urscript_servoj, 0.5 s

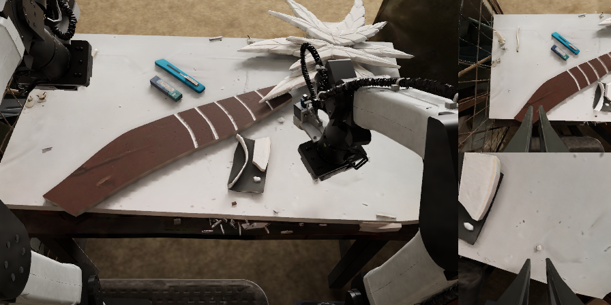R joints 9 90 52 -46 -1 -16, 270 -173 39, 10 3 -99, 44 -90 2, 23. L joints 8 81 78 -60 4 7, 334 256 206, 46 0 -89, 0 -100 0, 9. Camera -117 4 692, 54 0 -84, 2 -100 2
servoj([0.1649, 1.5699, 0.8997, -0.7994, -0.0127, -0.2863]) # right
rq_move(193) # right
servoj([0.1312, 1.4107, 1.3623, -1.0452, 0.0624, 0.1196]) # left
rq_move(230) # left

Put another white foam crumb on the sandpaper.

servoj([0.1141, 1.5522, 0.8761, -0.7541, -0.0749, -0.4315]) # right
rq_move(196) # right
rq_move(232) # left
